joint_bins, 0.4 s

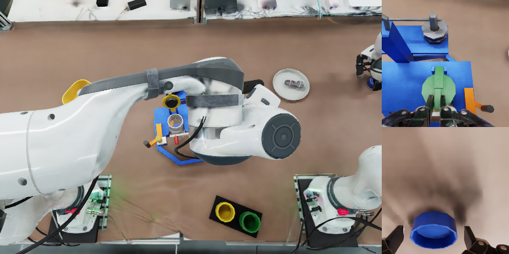R joints 108 -60 -124 -102 -91 108 -50, 539 -899 11, -13 -47 -87, 96 -27 0, 84. L joints -86 12 9 -98 26 110 -98, 232 -74 338, 48 8 -87, 16 -99 0, 9. Camera -14 30 934, 33 2 -94, 0 -100 -2

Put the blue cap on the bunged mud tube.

128 128 128 128 128 128 129 255 147 132 131 145 85 121 166 1
